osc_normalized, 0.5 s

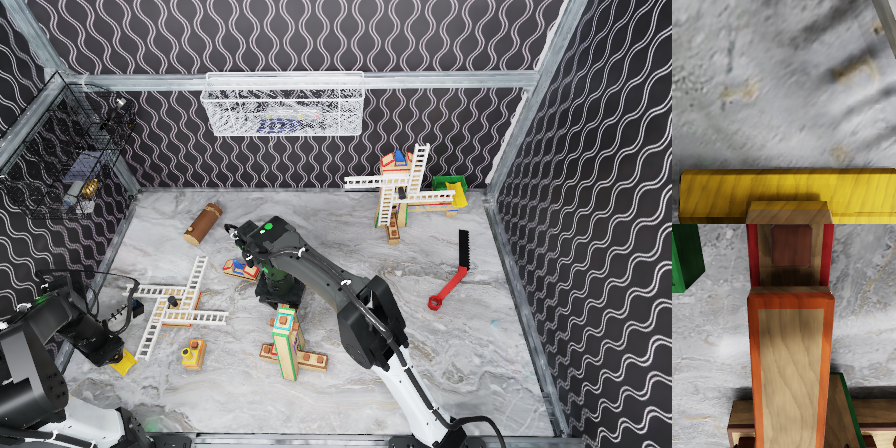R 288 21 109, -10 0 -100, -18 -98 2, 45. L 203 429 30, -1 0 -100, -55 -84 0, 31. Camera -101 -108 914, 62 1 -79, 1 -100 -1

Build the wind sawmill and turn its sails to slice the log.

[0.017, 0.018, 0.234, 0.114, -0.013, 0.012, 0.03, 0.000, 0.000, 0.000, 0.002, -0.008, 0.006, 0.99]
